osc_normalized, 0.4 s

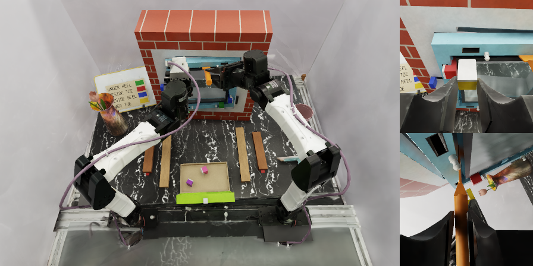R 417 -21 392, 69 64 -34, -44 -1 -90, 18. L 414 88 378, 100 5 -1, 5 -100 -1, 24. Camera -179 -1 964, 52 3 -85, -1 -100 -4

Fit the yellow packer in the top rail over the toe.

[0.000, 0.000, 0.000, 0.000, 0.000, 0.000, 1.00, 0.059, 0.001, 0.000, 0.000, 0.000, 0.000, 1.00]
